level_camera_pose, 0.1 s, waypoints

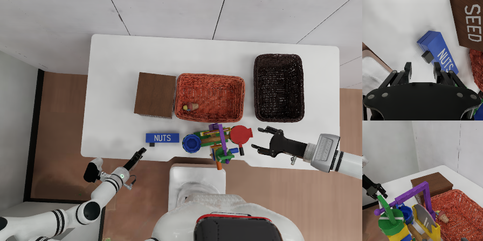R 258 686 -7, -77 57 28, 42 13 90, 55. L -173 859 -73, 30 85 43, 49 -52 70, 34. Camera 955, -1 100 8, 100 1 0
R565672248423557528542513590055 L457715232530585543549448570034

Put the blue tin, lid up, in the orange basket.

L456714233531587538544451575034
